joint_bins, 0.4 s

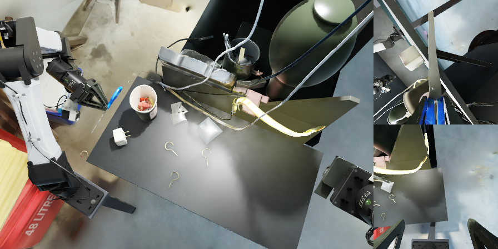R joints -13 76 97 -84 -7 -11, 271 -301 318, 46 1 -89, 0 -100 -1, 92. L joints 39 139 80 -90 42 -82, 249 314 27, -8 -92 -39, 53 29 -80, 25. Camera 65 -83 807, 31 18 -93, 50 -87 0

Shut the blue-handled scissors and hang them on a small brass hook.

128 128 128 128 128 128 255 127 133 132 131 137 121 38
